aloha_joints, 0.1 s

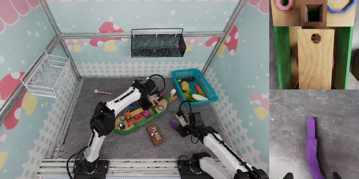R joints 8 54 25 -32 -8 -15, 218 -251 63, 45 20 -87, 42 -91 1, 44. L joints -43 124 114 -67 5 18, 338 -30 128, 11 -22 -97, -88 -48 1, 30. Camera -118 47 886, 63 0 -78, 0 -100 0
[-0.752, 2.163, 1.996, -1.166, 0.083, 0.311, 0.32, 0.141, 0.937, 0.438, -0.560, -0.139, -0.258, 0.47]

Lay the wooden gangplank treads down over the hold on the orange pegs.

[-0.758, 2.158, 1.960, -1.134, 0.071, 0.298, 0.00, 0.141, 0.937, 0.438, -0.560, -0.139, -0.258, 0.48]
